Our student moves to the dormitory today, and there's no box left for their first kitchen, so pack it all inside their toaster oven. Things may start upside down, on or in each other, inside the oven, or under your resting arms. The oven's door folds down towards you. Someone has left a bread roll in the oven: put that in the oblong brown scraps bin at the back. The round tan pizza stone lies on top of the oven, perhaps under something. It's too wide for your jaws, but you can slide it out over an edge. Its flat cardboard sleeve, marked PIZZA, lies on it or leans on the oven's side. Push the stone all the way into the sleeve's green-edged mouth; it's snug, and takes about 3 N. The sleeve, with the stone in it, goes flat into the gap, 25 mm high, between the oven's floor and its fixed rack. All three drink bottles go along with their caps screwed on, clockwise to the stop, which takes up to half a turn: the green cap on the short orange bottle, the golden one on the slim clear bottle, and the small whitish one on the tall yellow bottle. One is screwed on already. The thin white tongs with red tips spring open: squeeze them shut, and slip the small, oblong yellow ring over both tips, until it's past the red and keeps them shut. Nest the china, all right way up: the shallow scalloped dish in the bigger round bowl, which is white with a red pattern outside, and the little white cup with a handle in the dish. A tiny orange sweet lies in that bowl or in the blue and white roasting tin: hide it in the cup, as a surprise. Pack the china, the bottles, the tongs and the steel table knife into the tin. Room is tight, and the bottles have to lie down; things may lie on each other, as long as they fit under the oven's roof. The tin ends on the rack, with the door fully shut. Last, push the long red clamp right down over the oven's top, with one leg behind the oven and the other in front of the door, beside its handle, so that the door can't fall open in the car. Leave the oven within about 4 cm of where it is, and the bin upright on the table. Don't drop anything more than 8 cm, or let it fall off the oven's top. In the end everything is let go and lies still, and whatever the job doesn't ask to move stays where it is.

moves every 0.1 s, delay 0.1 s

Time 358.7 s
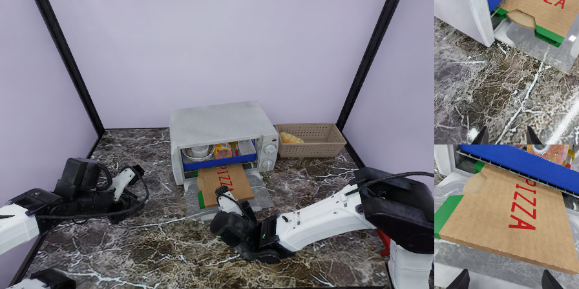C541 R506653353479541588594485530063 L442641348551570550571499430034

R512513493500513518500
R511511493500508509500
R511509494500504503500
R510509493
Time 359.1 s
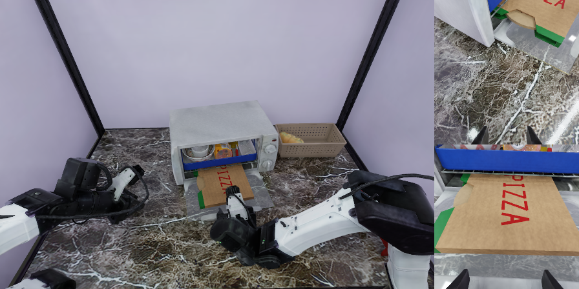C541 R507654353480539590598503520063 L442641348551570550571499430034

R510509493501501497500
R510509493501501496500
R508508494501501496500
R505505497
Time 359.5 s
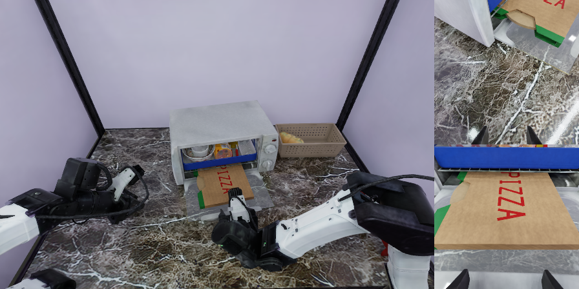C541 R509656352481538590598502519063 L442641348551570550571499430034

R504503499
R503503500
R502503500
R501502500
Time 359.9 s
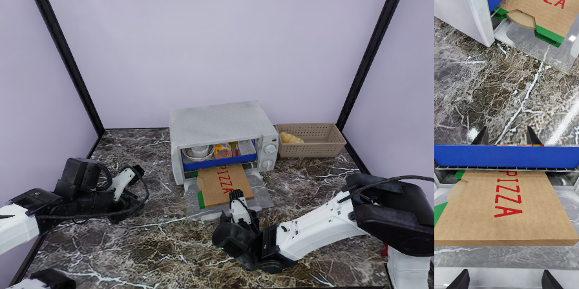C541 R509656352482538591598501519063 L442641348551570550571499430034

R501502500
hold
hold
R497503503
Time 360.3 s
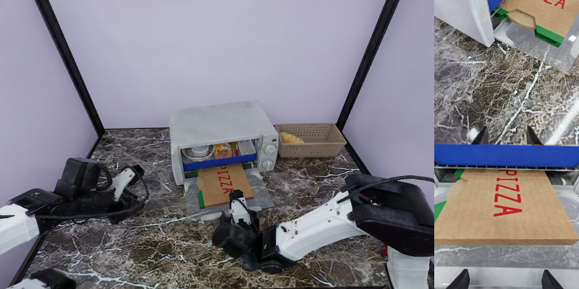C541 R509656352483538591598501519063 L442641348551570550571499430034

R493506507499499501500
R489508510
R486509513
R485510515498498500500
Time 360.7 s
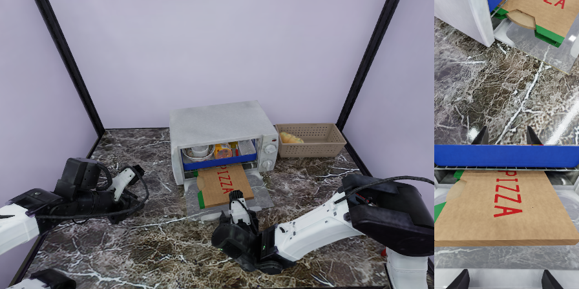C541 R508656353483536592598502517063 L442641348551570550571499430034

R486511517497497500500
R488511518496496499500
R490512519495496499500
R490512520495495499500
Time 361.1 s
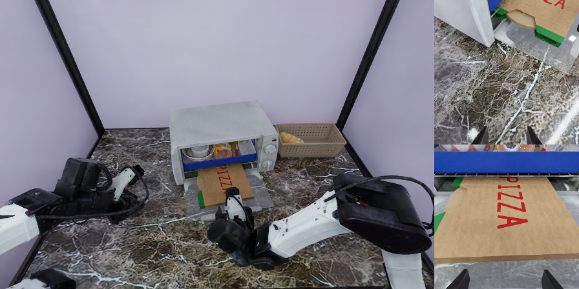C541 R506656357485534593599502515063 L442641348551570550571499430034

R490513520495495498500
R489511523494494498500
R488509527494494498500
R488507534495495498500
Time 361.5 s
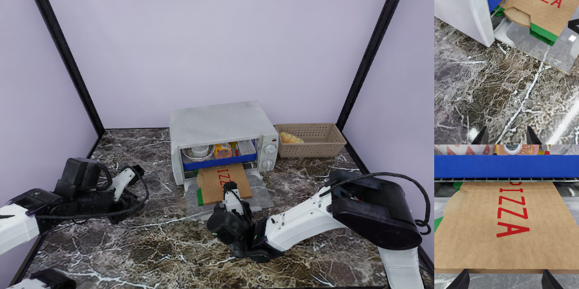C541 R505657362484535592599502516063 L442641348551570550571499430034

R488504537495495498500
R487503539496495499500
R488502539497495498500
R487501540498495499500
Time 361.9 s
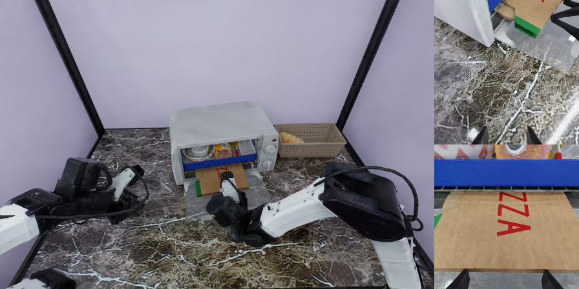C541 R503657372484538591599502517063 L442641348551570550571499430034

R487499540498496499500
R488498539499496499500
R489497535499496499500
R490497530499496499500
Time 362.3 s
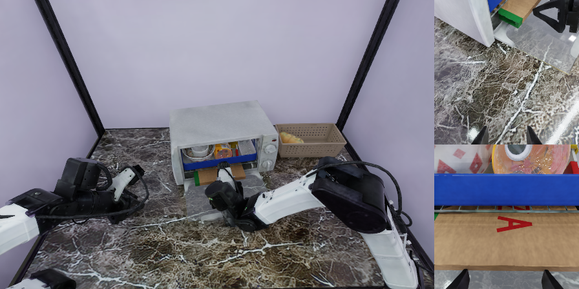C541 R501658383484539591599502517063 L442641348551570550571499430034

R491496526499496499500
R491495522499496500500
R492495520500496500500
R493495519500497501500
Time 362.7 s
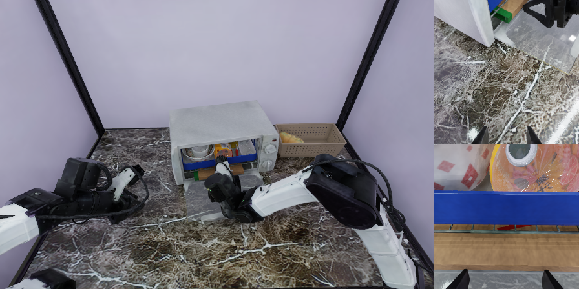C541 R500658387484539591599501517063 L442641348551570550571499430034

R493495516500497501500
R493494516500497501500
R494494516
R494493518
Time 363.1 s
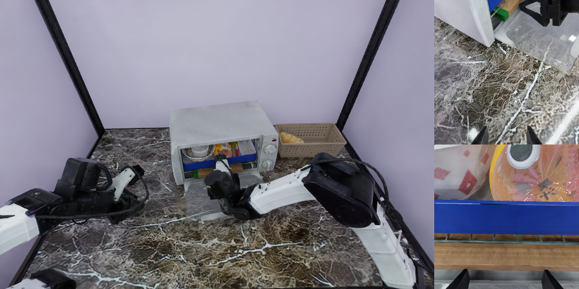C541 R499658389484539591598500517063 L442641348551570550571499430034

R494493516
R495493514
R495493511
R495493510
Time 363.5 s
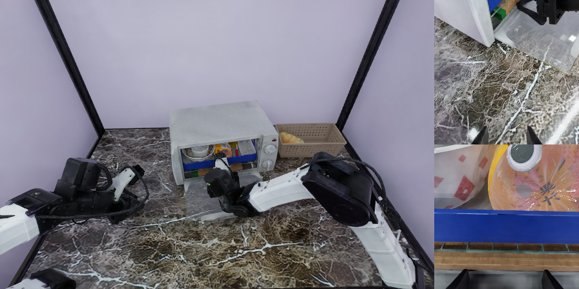C541 R499658391484540590598500518063 L442641348551570550571499430034

R495493510
R495493510
R495493509
R496493507
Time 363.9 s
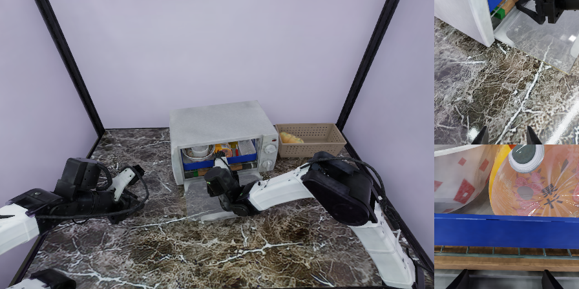C541 R499658392483540590598499519063 L442641348551570550571499430034

R496493507501499503500
R497494507501500503500
R497493507502500503500
R497493507502500503500
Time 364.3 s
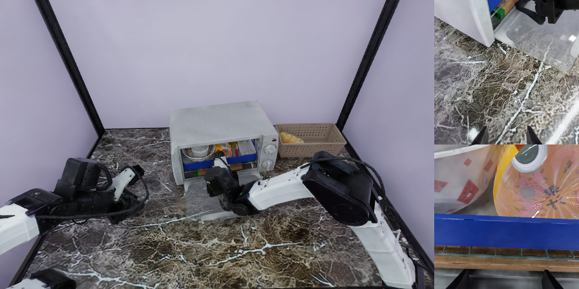C541 R498658392483541590598499519063 L442641348551570550571499430034

R497493507502500503500
R497494507502500503500
R497494507502500504500
R497494507502500504500
R497494506502500504500
R497494506502500504500
R501488499502501503500 L504498510503494503466
R504483491502502502500 L507497520505487507466
